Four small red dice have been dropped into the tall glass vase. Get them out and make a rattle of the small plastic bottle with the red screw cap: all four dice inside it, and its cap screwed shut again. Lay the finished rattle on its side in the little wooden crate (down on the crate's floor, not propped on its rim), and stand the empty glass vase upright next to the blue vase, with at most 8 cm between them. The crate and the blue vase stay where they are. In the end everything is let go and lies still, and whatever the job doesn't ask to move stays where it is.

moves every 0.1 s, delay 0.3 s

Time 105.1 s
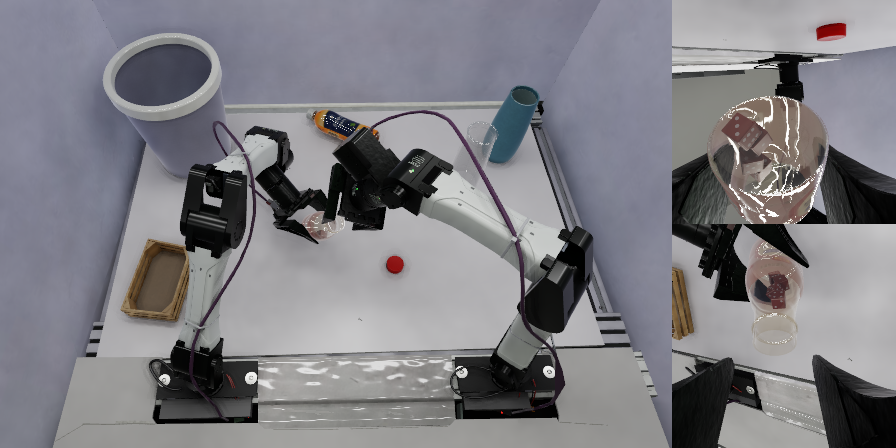C560 R503686357461584538591542500069 L495715366562561451565494575060

R567552502485473474500
R566567499481467470500
R551583493479463469500
R539594489478461469500
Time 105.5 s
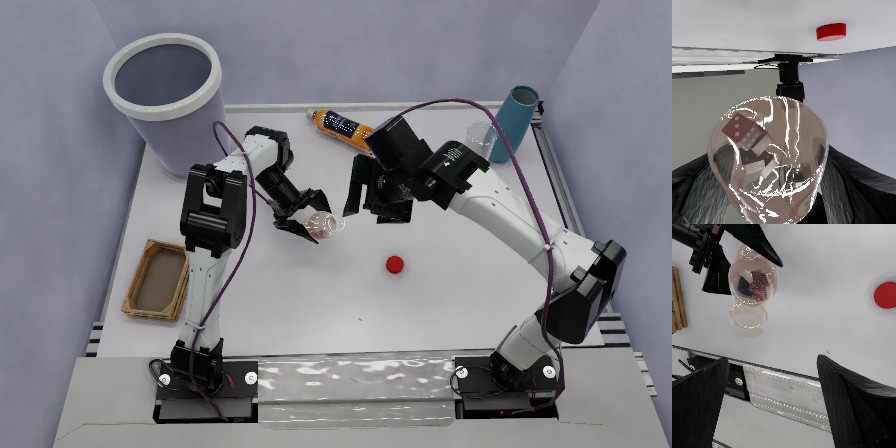C560 R519683361465586537593536505069 L495715366562561451565494575060

R527600486479463472500
R521600487480465474500
R515588489484473480500
R510576493489479485500
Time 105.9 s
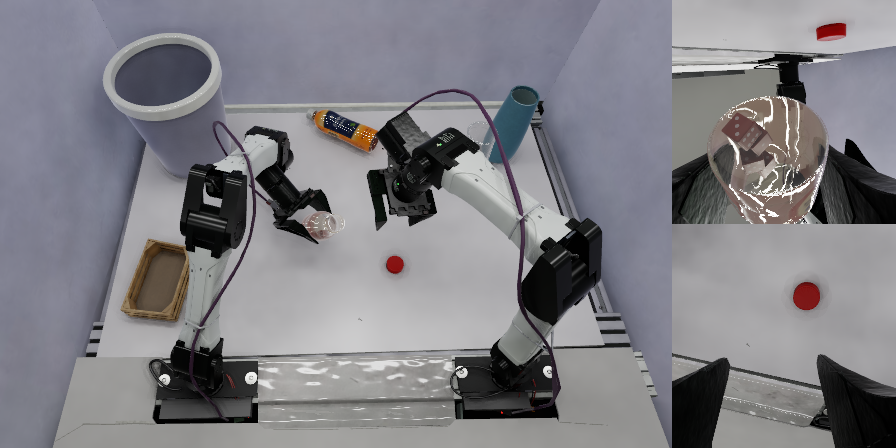C560 R532704362484598515595511530069 L495715366562561451565494575060

R508562495494486491500
R507553496497491495500
R506546495497494496500
R506542494497496496500
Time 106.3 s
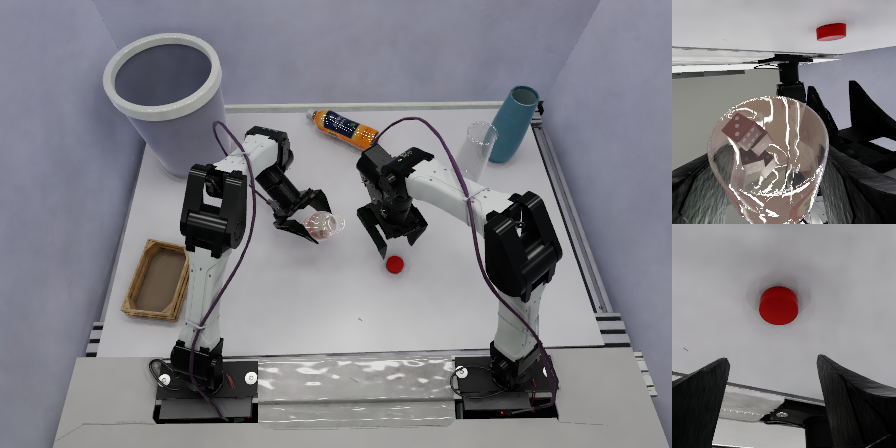C560 R534725360498600501588501548069 L495715366562561451565494575060

R505536494496496496500
R507533491495497496500
R507529490495497496500
R508527488495497496500
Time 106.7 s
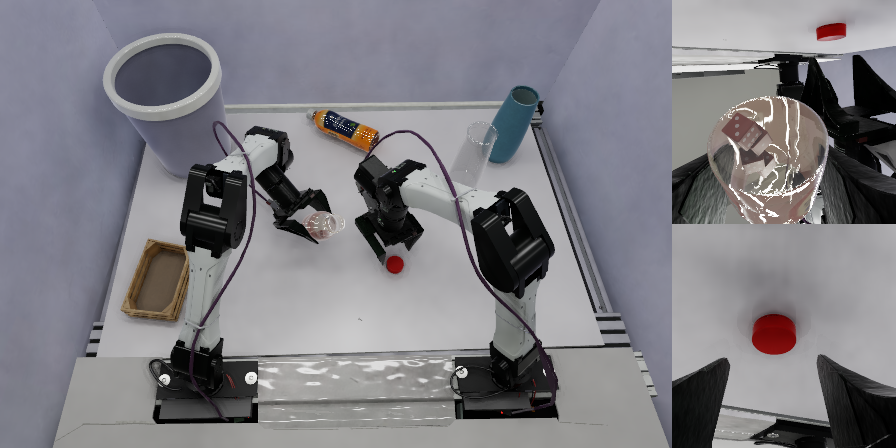C560 R534733362498600503587501550069 L495715366562561451565494575060

R509525487494497495500
R509523487494497495500
R509522487494497495500
R510521486494497495500
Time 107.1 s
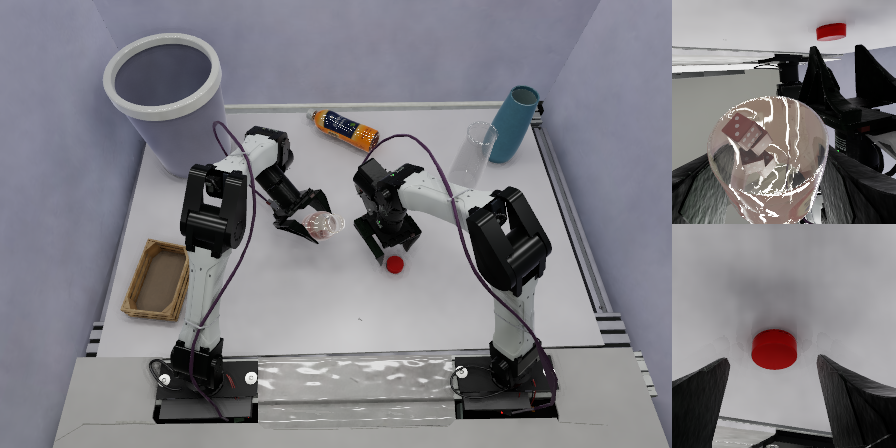C560 R534735363497600504586501550069 L495715366562561451565494575060

R510521486493497495500
R510521485493497495500
R509518487494498495500
R506511491496499497500
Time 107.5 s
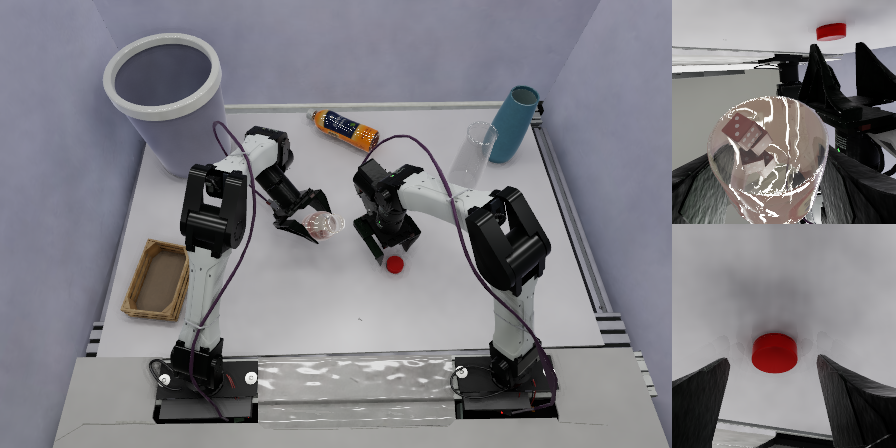C560 R534736363497600504586501551069 L495715366562561451565494575060

R502503497
hold
R499498501
hold
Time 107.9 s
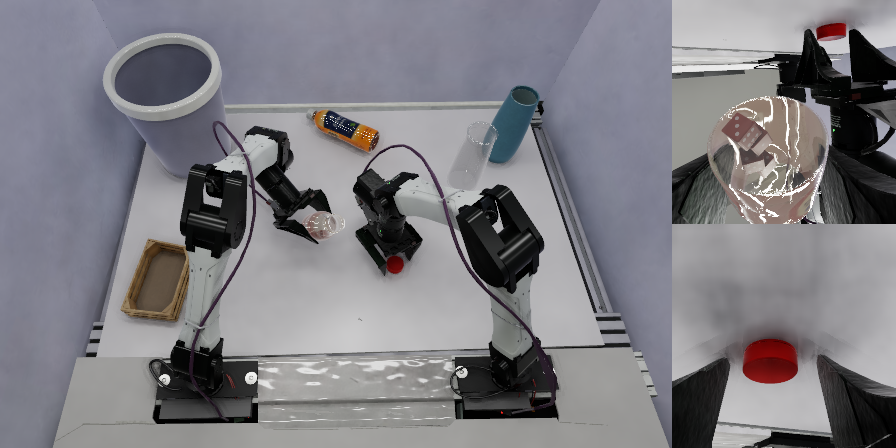C560 R536741359501600499585500552069 L495715366562561451565494575060

hold
R499498501
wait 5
R500499501500500500494
R499499501500500500494
R499499501500500500488
R499499501500500500488
R499499501501500500488
R499499501500500500488
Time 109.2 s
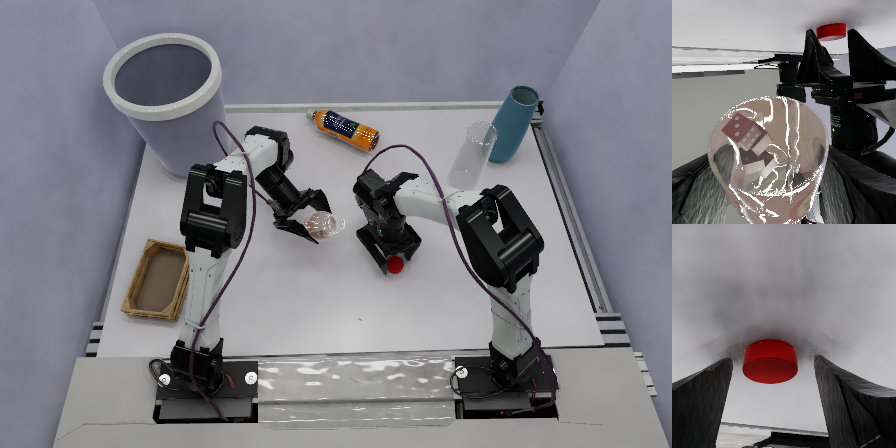C560 R536741359501600499585500552062 L495715366562561451565494575060

R499499501500500500488
R499499501500500500488
R499499501500500500488
R499499501500500500488
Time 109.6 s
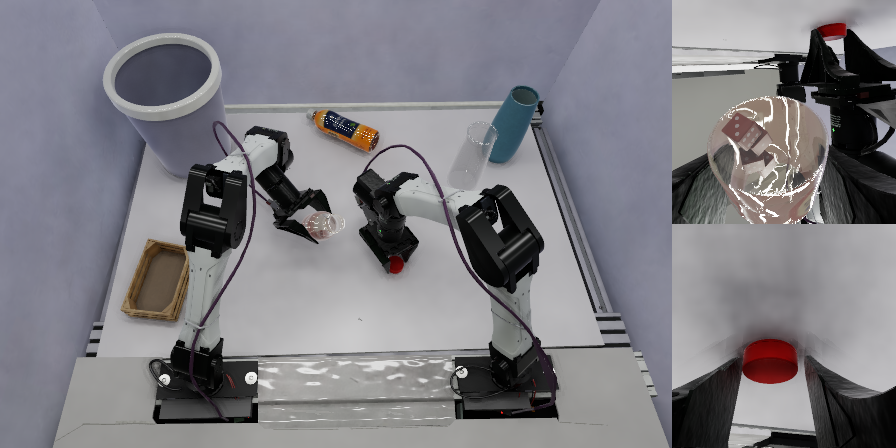C560 R536741359501600499585500552044 L495715366562561451565494575060

R499499501500500500488
R500499501500500500494
R501500499500500500494
R501486499500499500494
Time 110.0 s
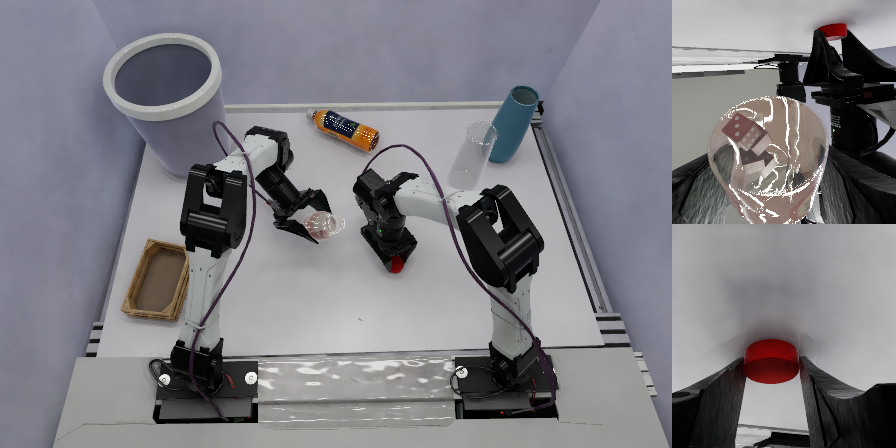C560 R536741360501600499585500552040 L495715366562561451565494575060

R501471499501499500504
R501447499507492504500
R500426499515485508500
R497410497521479511500
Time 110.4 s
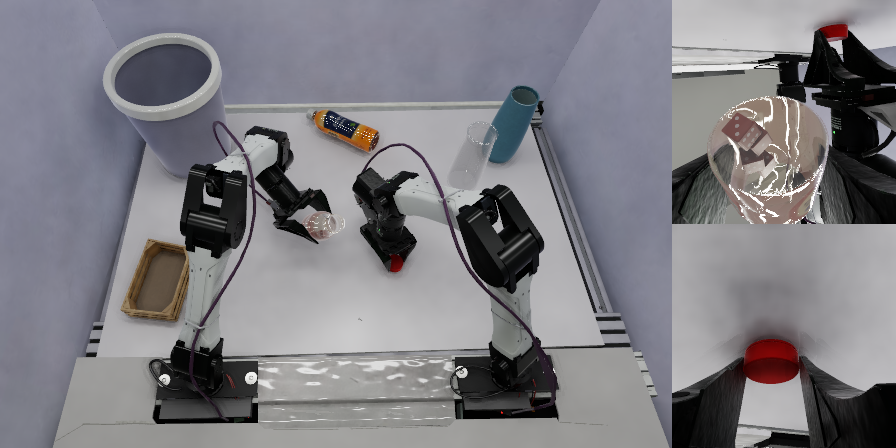C560 R536739360501600499585500552040 L495715366562561451565494575060

R493405497525475513500
R483413494524475511500
R474423494523475510500
R463430492521476508500
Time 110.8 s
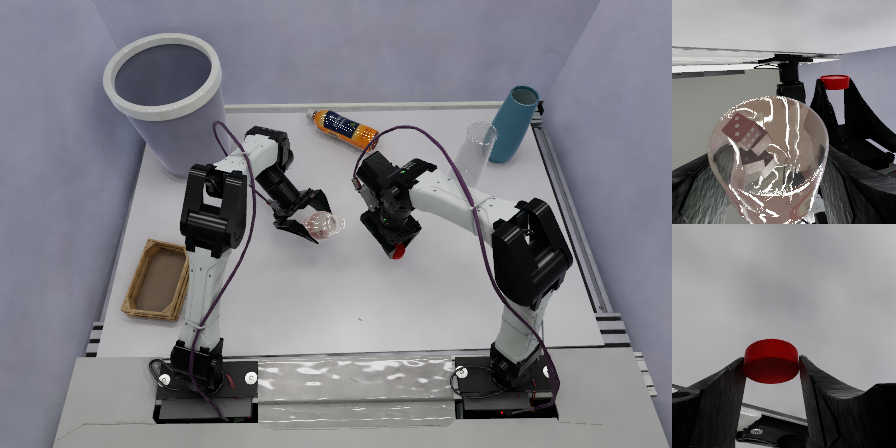C560 R533715360488598516576499565040 L495715366562561451565494575060

R457432491521478508500
R455444493518483507500
R455456495515487506500
R459480501509493503500
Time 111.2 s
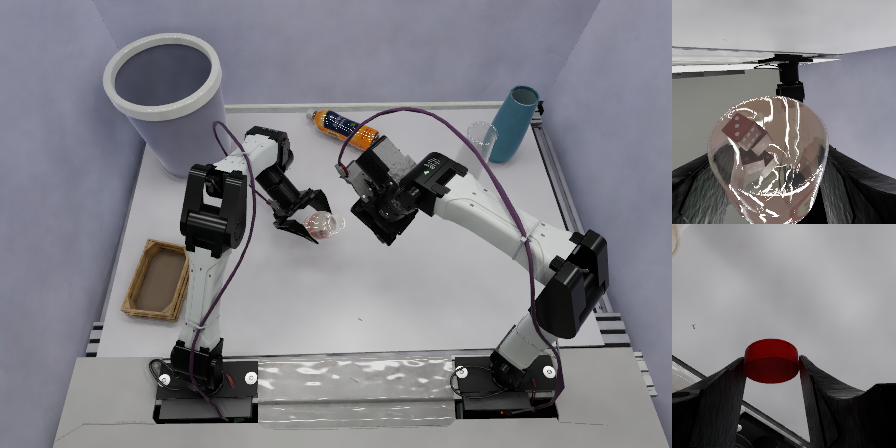C560 R522693357471591531558491581040 L495715366562561451565494575060

R460501507505498500500
R472517510
R482521512
R489512511502503501500
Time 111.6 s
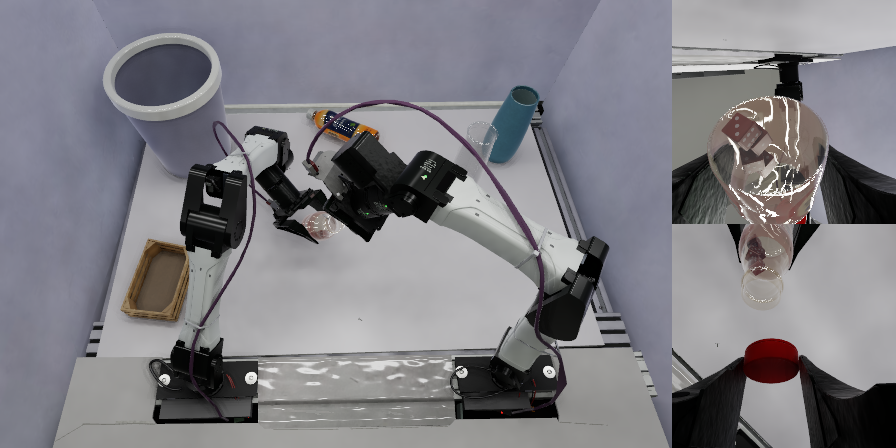C560 R507681355460584537548484587040 L495715366562561451565494575060

R490506511503503504500
R491507511502502503500
R491509510502502503500
R493510509501502502500
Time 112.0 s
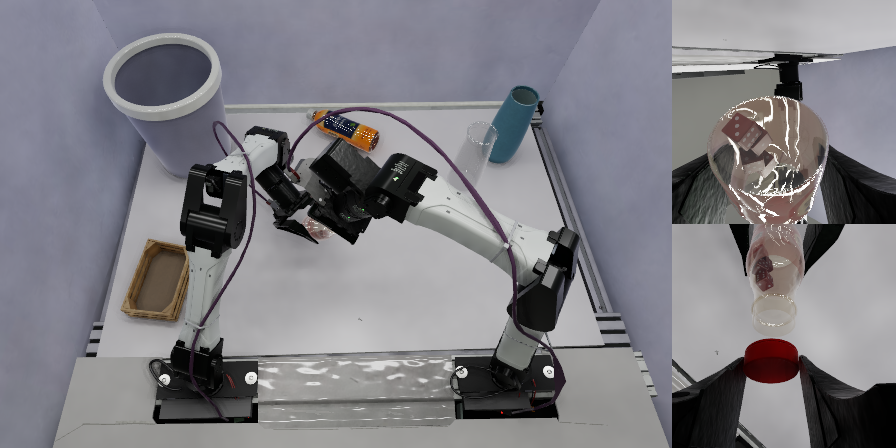C560 R504685356463586536546483587040 L495715366562561451565494575060

R493510507
R494510507
R495510506
R495510506
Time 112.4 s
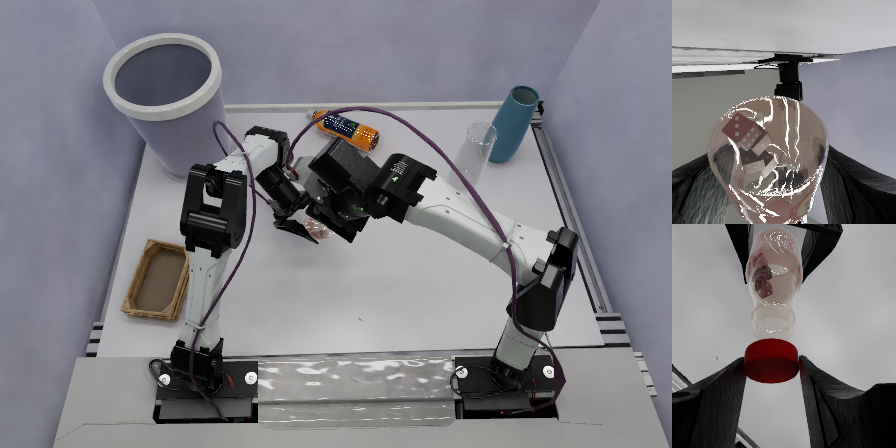C560 R503685356462585537547483587040 L495715366562561451565494575060

R495510506
R495509505
R497505504
R498501502
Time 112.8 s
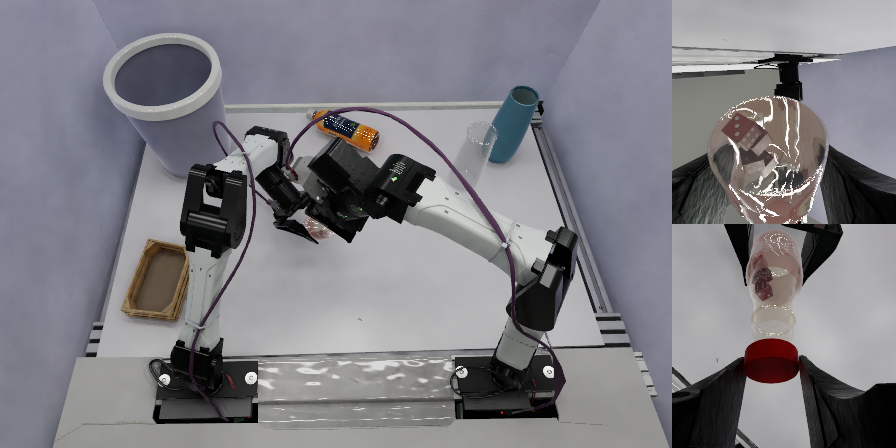C560 R502686357462585537547483587040 L495715366562561451565494575060

R500499501
hold
R502499500
R502498500
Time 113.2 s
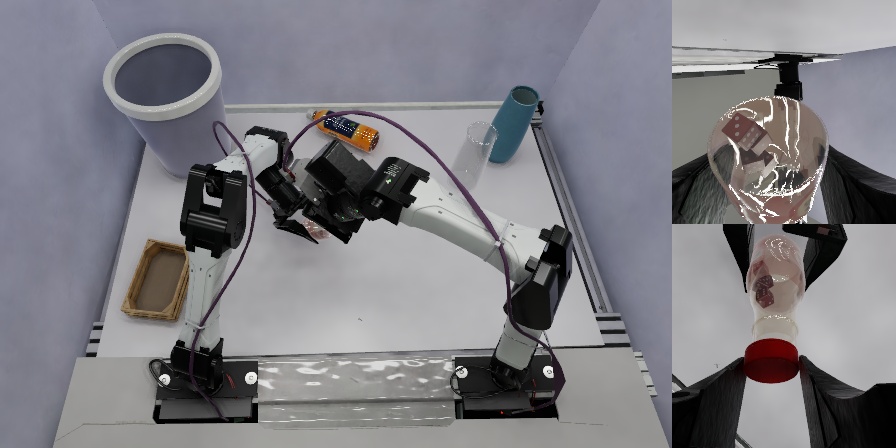C560 R501688358461584538547483586040 L495715366562561451565494575060

R502498500
R502498500
R502498500
R502498500
R501498500
R501498499
R501498499
R501498499
R499504501
R497509504501500501500
R496511505
R495513506
R493510507
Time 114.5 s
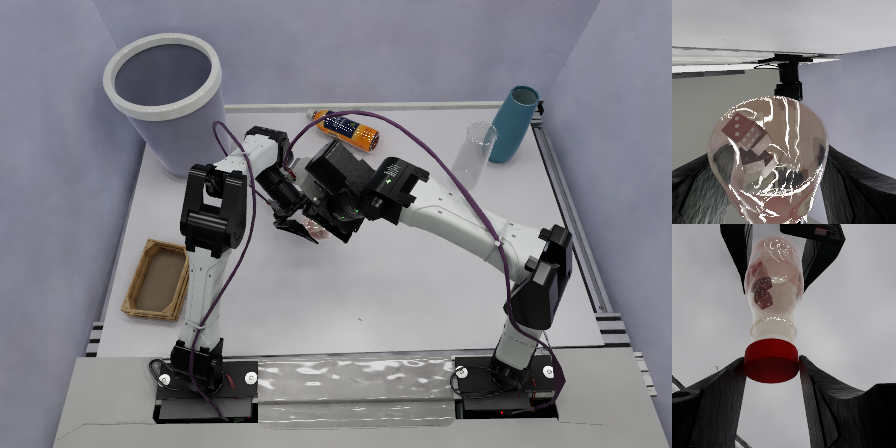C560 R501688358462584538548483586040 L495715366562561451565494575060

R493510506
R493509506500501501500
R493510506499503502500
R494509506497508504500
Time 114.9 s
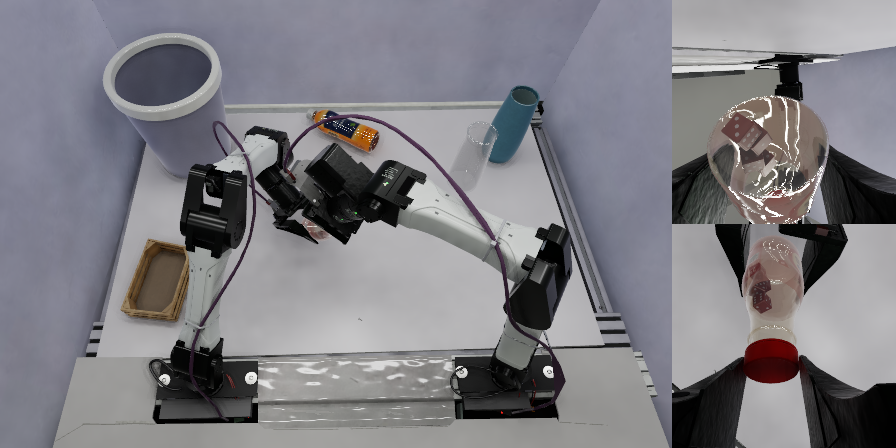C560 R501691359462584538548483586040 L495715366562562451565494575060

R494509506495512507500
R494508506493516509500
R494508506491519510500
R495507505490521512500
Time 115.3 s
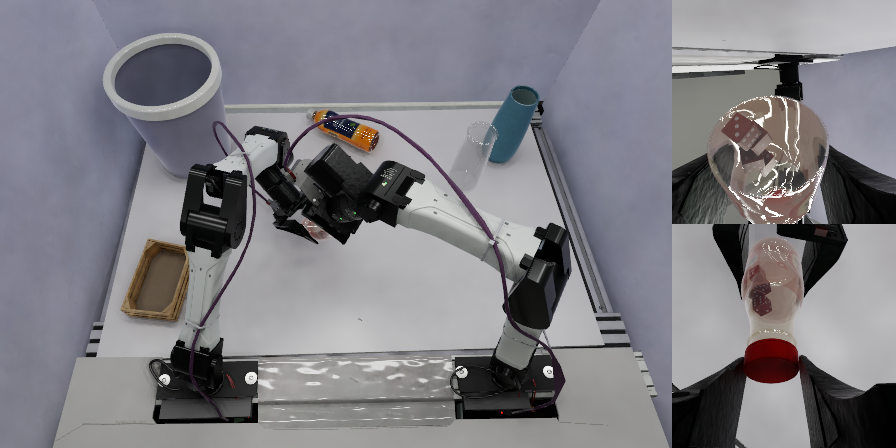C560 R501692359462584539553485584040 L495715366562561451565494575060

R495507504489523513500
R495506504488524513500
R496505503488525514500
R497504502487526514500
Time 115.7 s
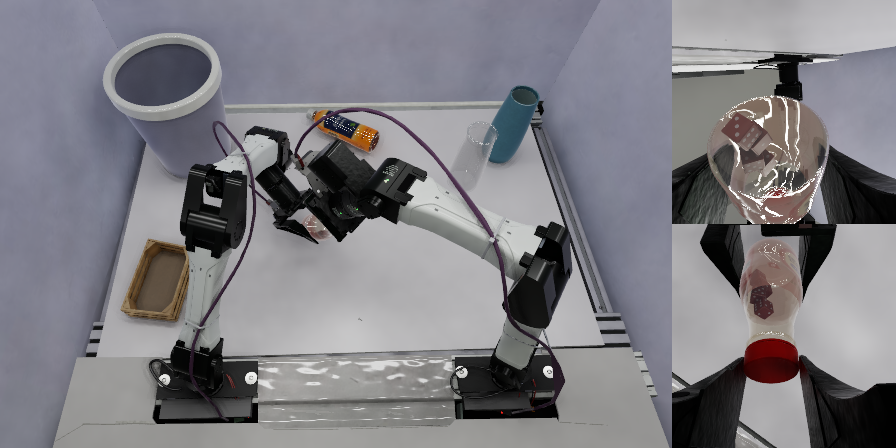C560 R501692360462584539569497573040 L495715366562561451565495576060

R497503502487528515500
R498502501486528516500
R498501500486529516500
R499500499486529517500
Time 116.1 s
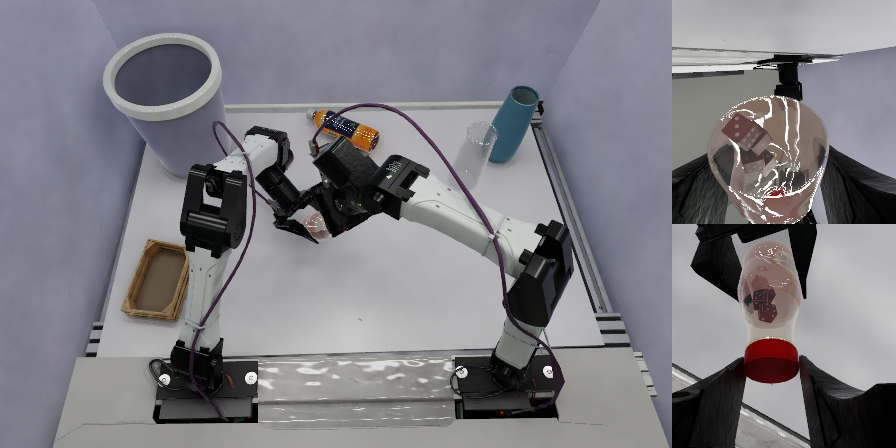C560 R501693360463584539584513553040 L495715366562562451565494576060

R499499499486529516500
R499499499486530517500
R499499499486530517500
R499499498486530517500
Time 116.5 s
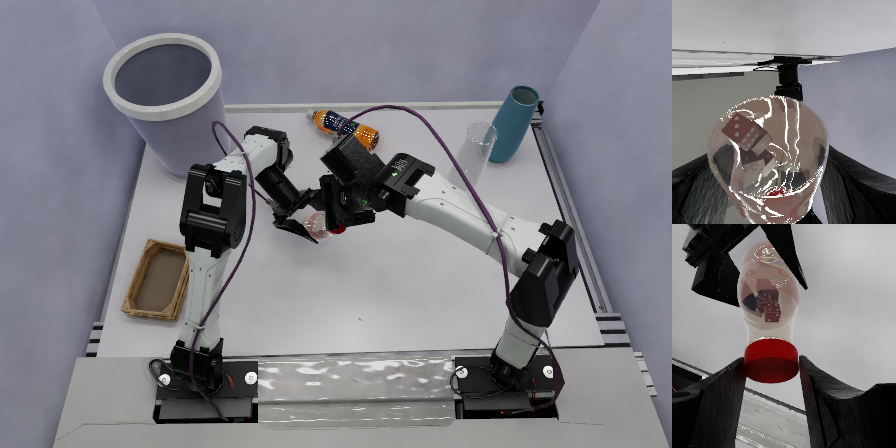C560 R501693361463584539592529525040 L495715366562562452565494576060

R500499498485531517500
R500499498485531517500
R500499498484531517500
R501500498484531516500
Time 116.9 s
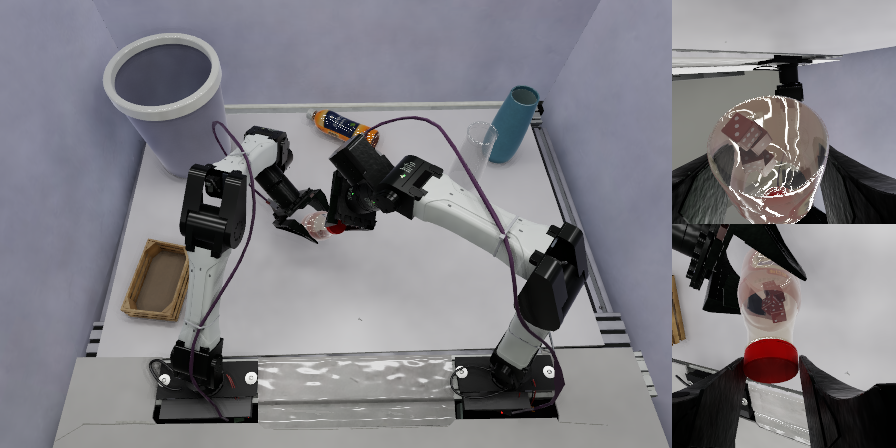C560 R501693360462584539590543495040 L495715366562562451565494575060

R501500498484531516500
R502498498488523512500
R502497497492516508500
R502497498495511505500 L500502502
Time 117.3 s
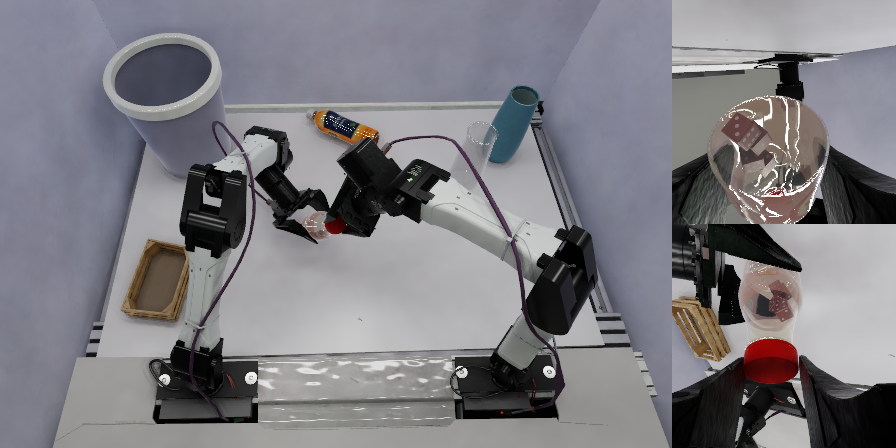C560 R501693360461584539578552465040 L495715366562561451565494575060

R503498498496508504500 L501502503
R503498498497505503500 L501502502
R503498498498504502500 L501502502
R503498498498503502500 L501502502
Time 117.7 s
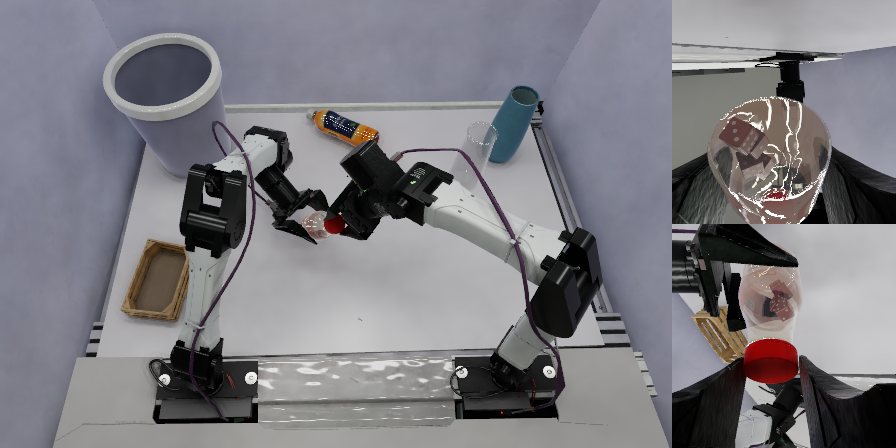C560 R501693360461584539571554454040 L495714365562561450565495575061

R503498498499503502500 L501502502
R503498498 L501502502
R503498498 L500502502
R502498499 L500502503
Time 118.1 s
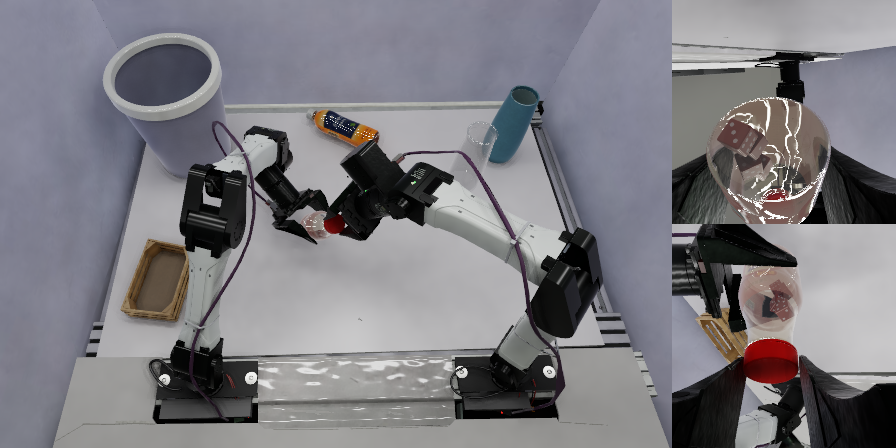C560 R501693360461584539569554452040 L495714365562561450565495575060

L499502503
L499503502
L499503502
L499502501
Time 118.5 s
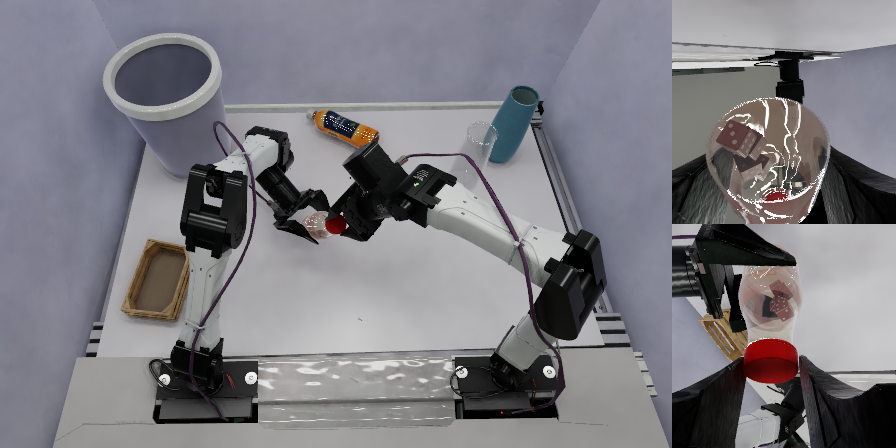C560 R501693360461584539567555450040 L496714365562560450565495576060

L499502501
L499502500
L499502500
L499502500
L499502500
R500499499500499500520 L499502500
R500499499500499500520 L499502500
R499499499500499500516 L498501500
R498503500 L498497496
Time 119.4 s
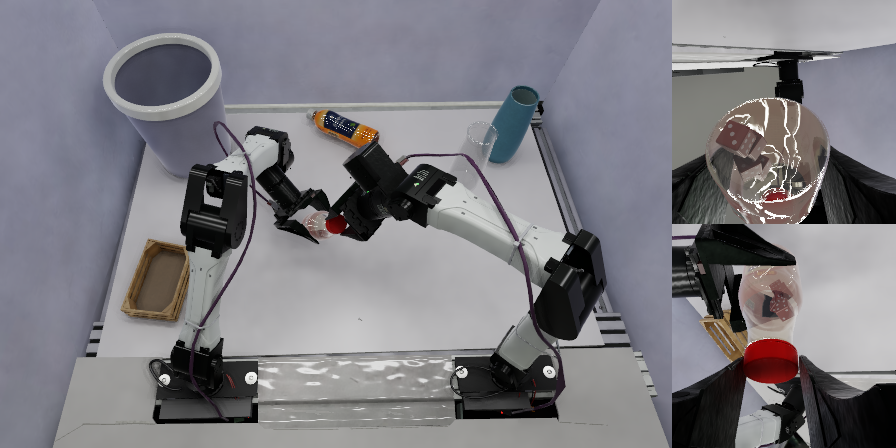C560 R502693360461584539567554450043 L496714366562561451565494575060

R497507501 L499496495496500500500
R497507501 L499496495496500500500
R497507501 L499495495496500500500
R500500498 L499496496496500500500
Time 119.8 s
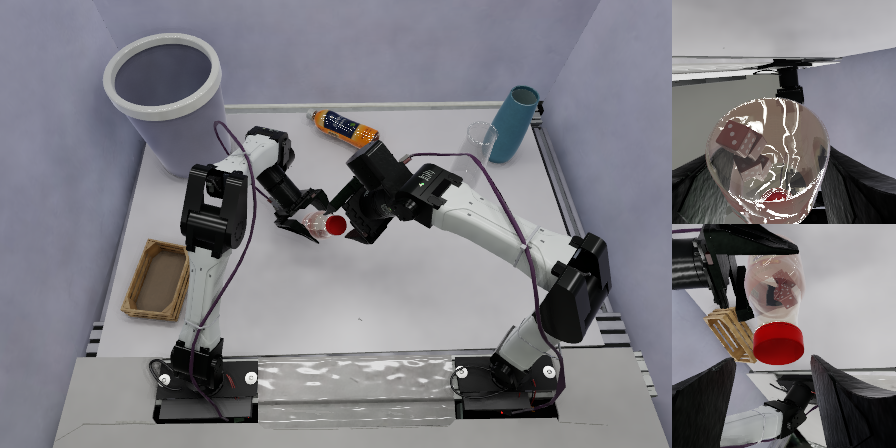C560 R502690359460583540566556450059 L496716367562563453566492575060

R504493495 L499497497
R508487491 L500498498
R510481489
R516479485
R522478481503499503500
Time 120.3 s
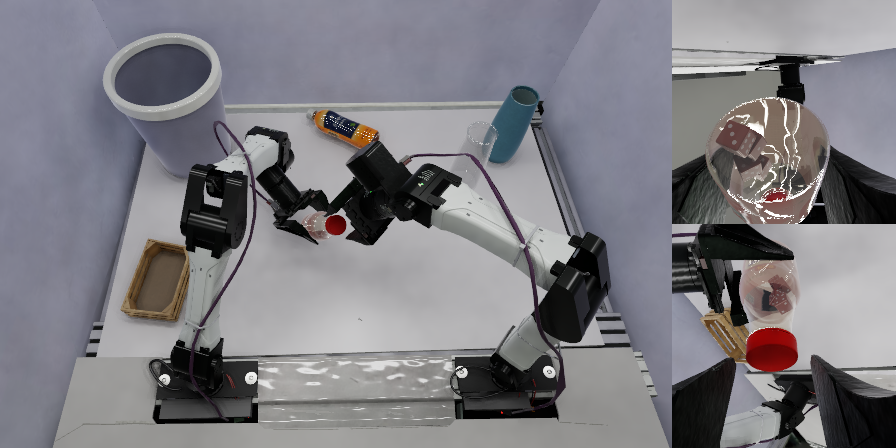C560 R503692358462585538568553449059 L495715365561562450566495575060

R530481475503499503500 L475500498510506503500
R537491470 L449500494519513506500
R540498469 L425499490527519511500
R541502470 L412495489533524513500
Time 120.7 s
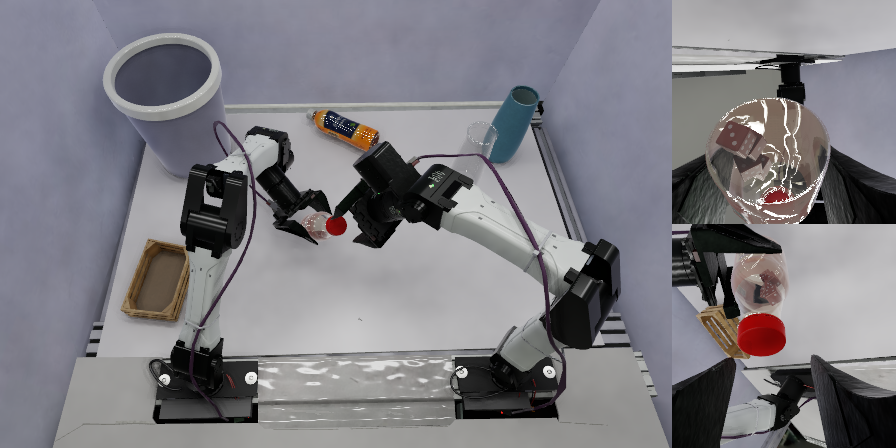C560 R508687354461583539567555450059 L495715365561562450566495575060

R529502479 L410495488537527515500
R517502487 L410499487537530516500
R506502495 L410505488536530518500
R503506498499498498500 L409508493536530518500
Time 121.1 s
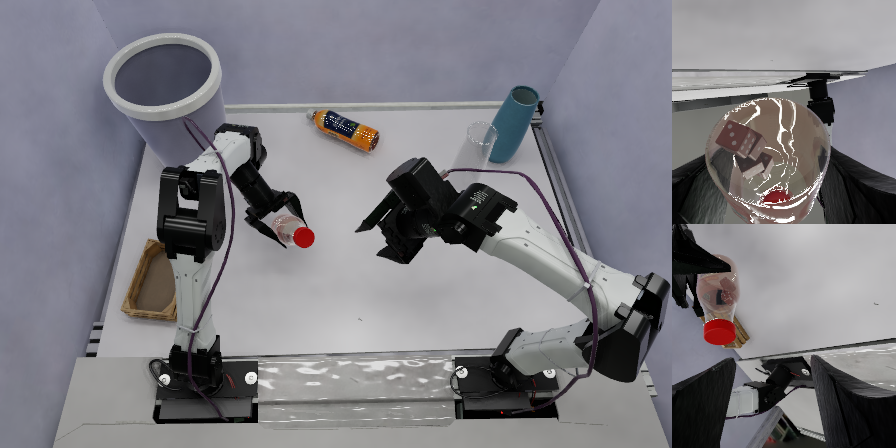C560 R520685345460583540566556449059 L472713362549577459576485563060

R503506498499498497500 L407508496537530519500
R503506498499498498500 L406507499538531519500
R502505498 L406506502538531520500
R501504499 L406504504538531520500
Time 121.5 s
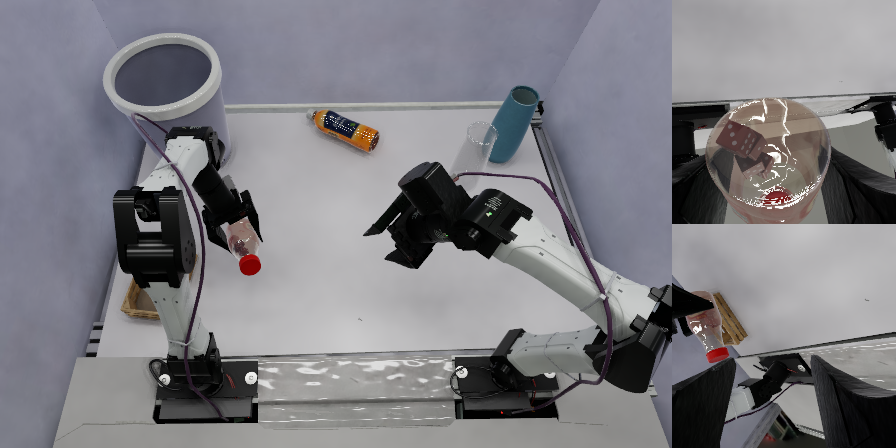C560 R521685345460583540566556450059 L447712354530592476590481539060

R500502500 L411506508536530520500
L416506510533528520500
L435512516526524517500
L450516522521519515500
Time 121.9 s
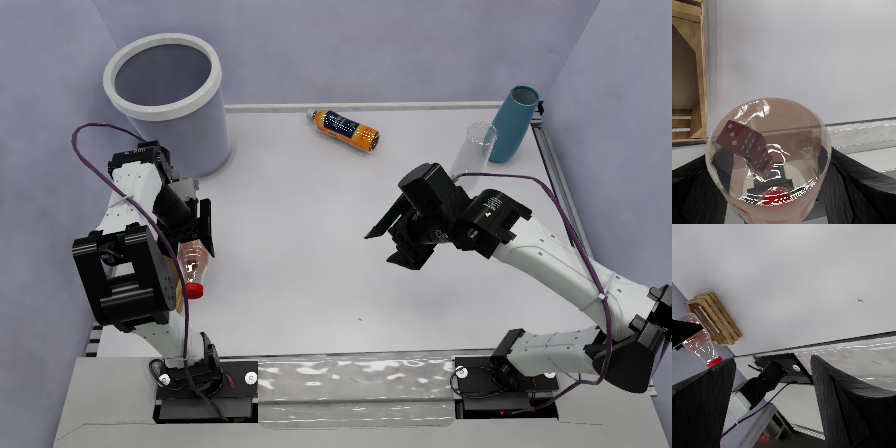C560 R522686344460583539567555450059 L422712348516599502598484513060

L467521527514514512500
L477524528511510509500
L483517526509506507500
L486513522507504506500
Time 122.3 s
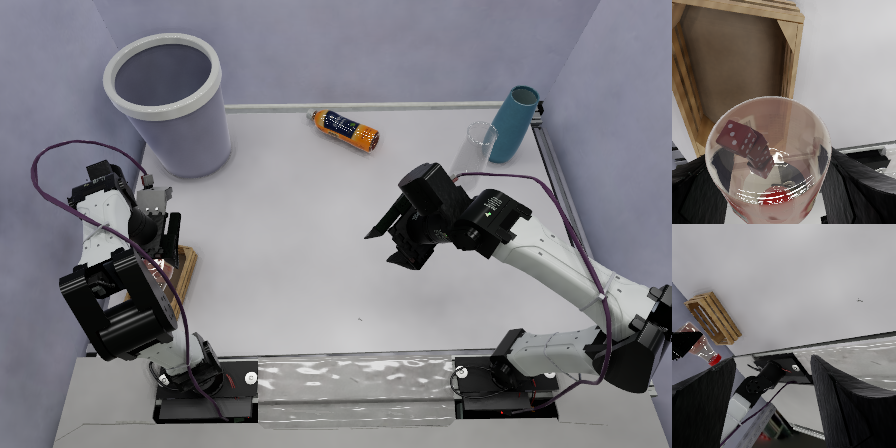C560 R522686344460583539567555451059 L408716347508598516600493495060

L489507518506502505500
L490504516506501505500
L491504514505501505500
L492504513505501504500
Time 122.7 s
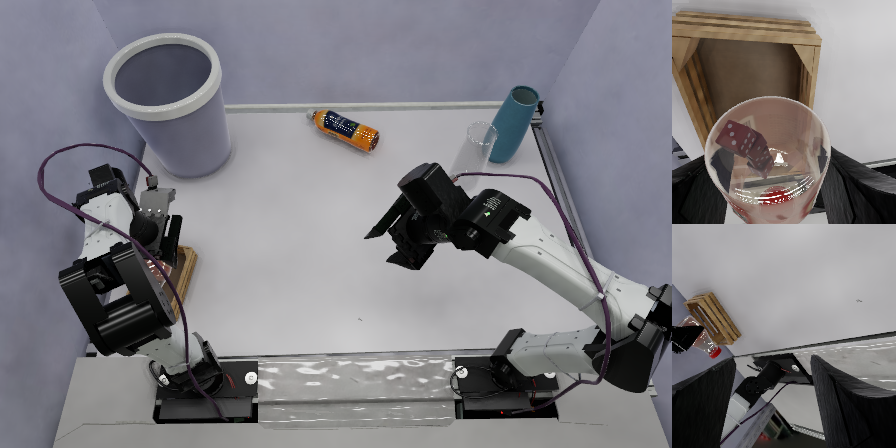C560 R522686344461584538568555450059 L406720350507598519599495490060

L493504512504501504500
L493503509503500503500
L495502506502500503500
L496500503
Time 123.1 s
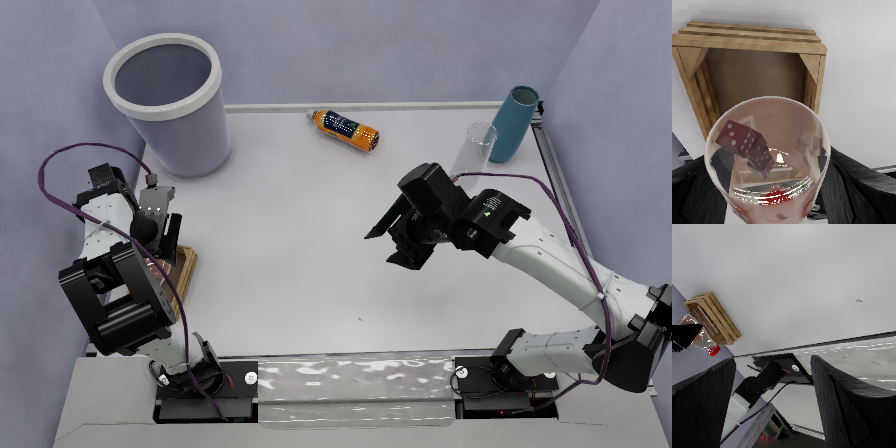C560 R522686344461584538568555450059 L405720352505597522599497490060

L498499500
L499499499
hold
hold
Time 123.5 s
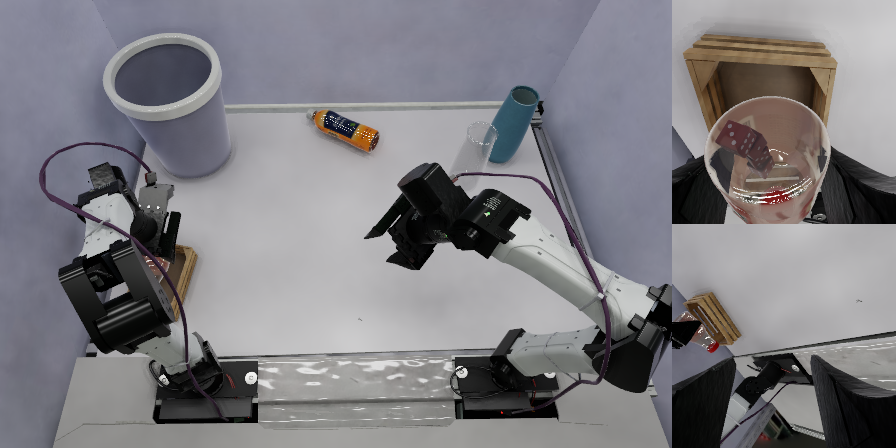C560 R522686344461584538568555450059 L403721354503597524599499490060

hold
hold
L500507500
L499516500
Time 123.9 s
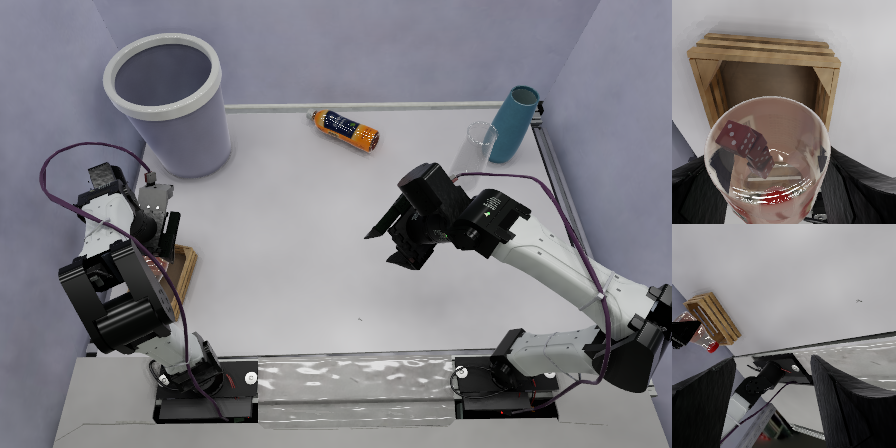C560 R522686344461584538568555450059 L403721353502597523599500490060

L497524501
L496526502
L495521504
L495517505
L495513506
L496513505
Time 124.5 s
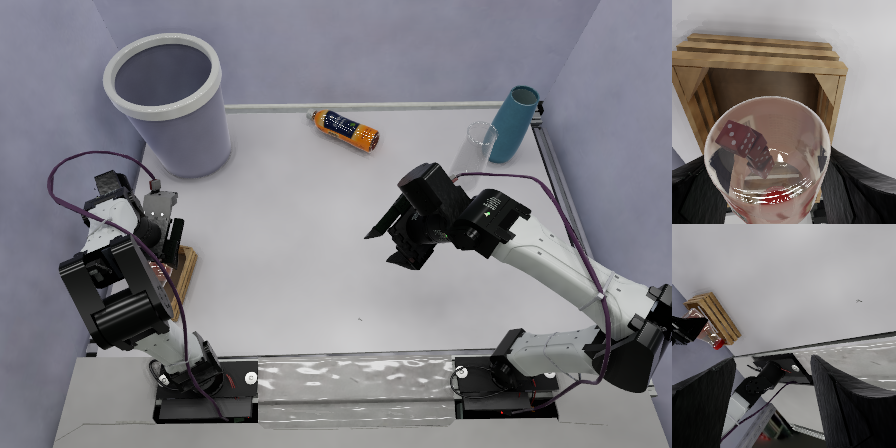C560 R522686344461584538568555450059 L404729352504598521599499489060

L497513503
L497512502
L497511502
L497511503
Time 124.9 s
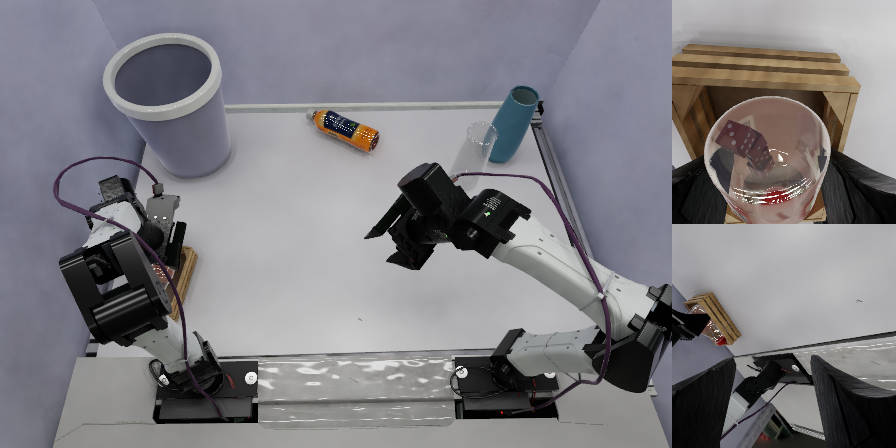C560 R522686344461584538568555450059 L403732353503597523599500489060

L497510502
L498507502
L498504501
L498503501
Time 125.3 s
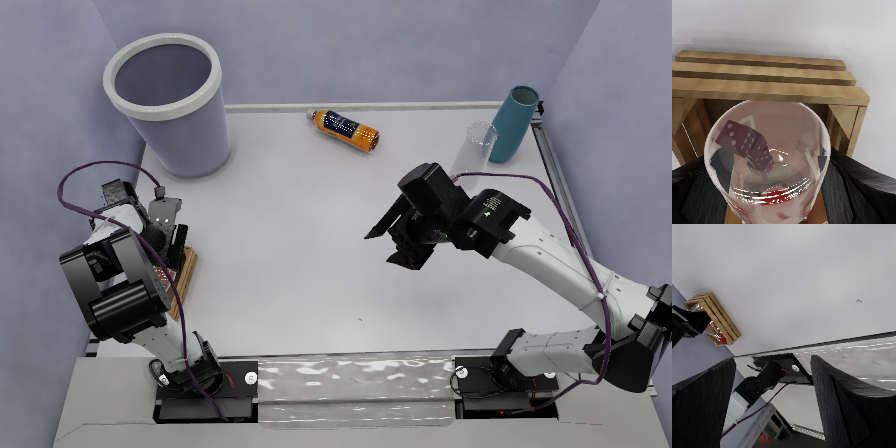C560 R522686344461584538568555450059 L403735353503597523599500489060

L498503501
L498502500
L498502500
hold
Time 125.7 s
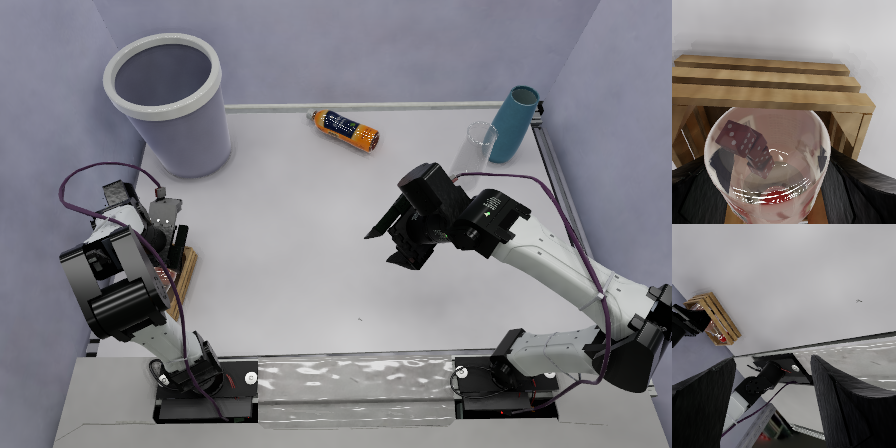C560 R522686344461584538568555450059 L403735354502597523599500489060

hold
hold
hold
hold
